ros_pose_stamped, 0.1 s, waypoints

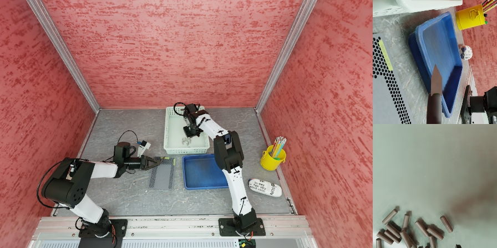R 481 -91 48, 27 13 -95, 41 -91 -1, 24. L 273 85 86, 13 -94 -30, -31 -33 89, 9. Camera -133 -58 888, 64 -1 -77, -1 -100 0
right_pose: {position: {x: 0.4811, y: -0.0915, z: 0.0485}, orientation: {x: -0.966, y: -0.209, z: -0.146, w: 0.036}}
right_gripper: {position: 0.0239}
left_pose: {position: {x: 0.2735, y: 0.0851, z: 0.0860}, orientation: {x: 0.801, y: -0.087, z: 0.146, w: 0.574}}
left_gripper: {position: 0.0095}

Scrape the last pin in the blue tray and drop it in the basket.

right_pose: {position: {x: 0.4863, y: -0.0942, z: 0.0509}, orientation: {x: -0.967, y: -0.203, z: -0.150, w: 0.033}}
left_pose: {position: {x: 0.2844, y: 0.0907, z: 0.0844}, orientation: {x: 0.811, y: -0.073, z: 0.168, w: 0.555}}
left_gripper: {position: 0.0000}
